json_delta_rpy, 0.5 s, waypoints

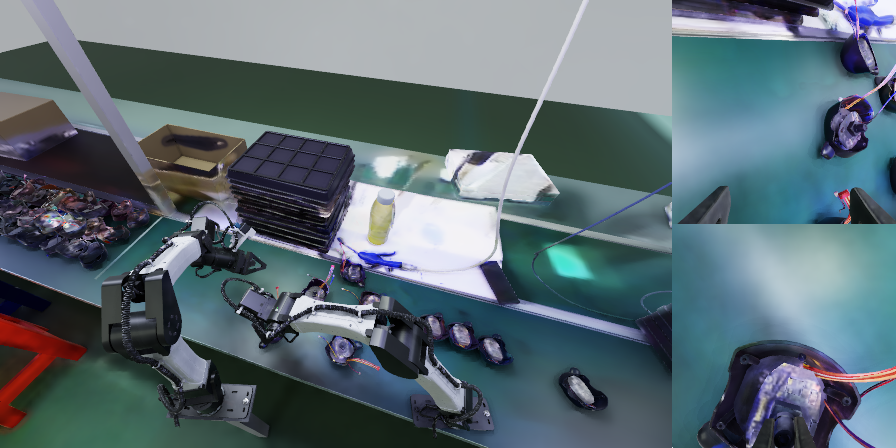R 188 184 59, 31 30 -90, 70 -71 1, 11. L 345 252 128, 29 -70 -66, -48 -70 53, 67. Camera -118 -3 831, 68 1 -73, 4 -100 2

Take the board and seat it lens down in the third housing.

{"right": {"position": {"x": 10.4, "y": -24.0, "z": 85.6}, "rotation": {"roll": 9.7, "pitch": 4.7, "yaw": -3.9}, "grip": 0.00}, "left": {"position": {"x": -24.2, "y": -56.0, "z": 13.5}, "rotation": {"roll": -15.6, "pitch": 18.9, "yaw": -0.3}, "grip": 0.70}}
